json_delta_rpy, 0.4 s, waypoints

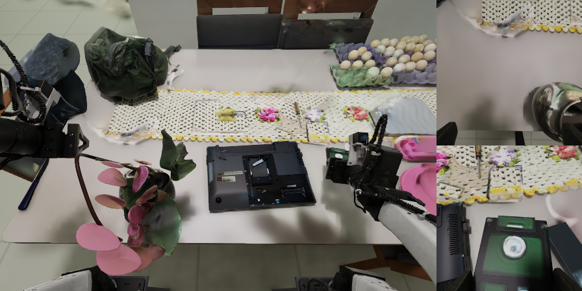R 339 -373 115, 74 -13 -66, -14 -99 3, 73. L 277 353 319, 50 1 -87, -1 -100 -2, 94. Camera 3 3 719, 56 1 -83, 1 -100 -1

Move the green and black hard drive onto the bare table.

{"right": {"position": {"x": -31.7, "y": -19.5, "z": -29.4}, "rotation": {"roll": 1.1, "pitch": -8.9, "yaw": 13.5}, "grip": 0.35}, "left": {"position": {"x": 0.0, "y": -0.1, "z": 0.1}}}
